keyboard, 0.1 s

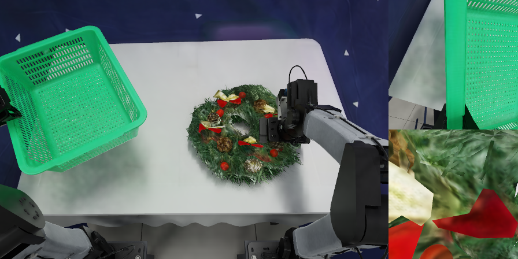R 246 714 338, -1 95 30, 100 1 -2, 90. L -395 501 282, 10 94 33, 83 -26 49, 15. Camera 747, 0 90 44, 100 0 0

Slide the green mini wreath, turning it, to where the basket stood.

R> d13 s7 e4 x7 L> x15
